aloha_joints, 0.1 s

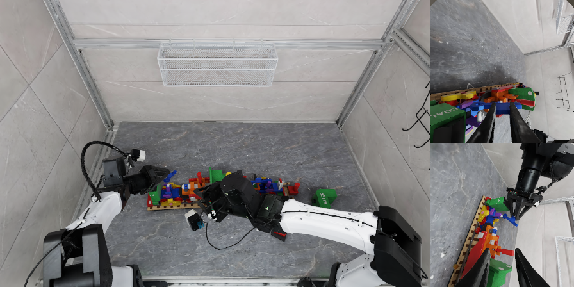R joints 61 89 59 0 0 -71, 230 107 211, 43 76 -50, 51 25 82, 37. L joints 10 78 38 -5 49 -32, 346 236 158, 59 -67 -44, 0 -55 83, 21. Camera -120 65 888, 64 -1 -77, 0 -100 1
[0.181, 1.358, 0.670, -0.079, 0.863, -0.556, 0.22, 1.068, 1.557, 1.035, 0.003, 0.002, -1.243, 0.39]

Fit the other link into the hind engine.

[0.149, 1.358, 0.699, -0.158, 0.811, -0.548, 0.11, 1.068, 1.557, 1.035, 0.003, 0.002, -1.243, 0.40]
